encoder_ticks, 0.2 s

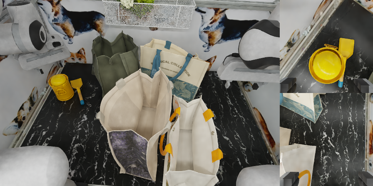R joints -1 -38 0 -158 -1 120 45, 329 -309 316, -1 0 -100, 0 -100 0, 78. L joints 11 7 6 -134 -1 141 27, 489 456 197, 0 0 -100, 58 -81 0, 78. Camera -67 31 717, 64 1 -77, 5 -100 3
2042,1617,2045,245,2042,3414,2555,78,2173,2123,2120,521,2037,3647,2357,78

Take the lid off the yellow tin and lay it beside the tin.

2042,1617,2045,245,2042,3414,2555,78,2173,2156,2118,514,2030,3687,2361,78
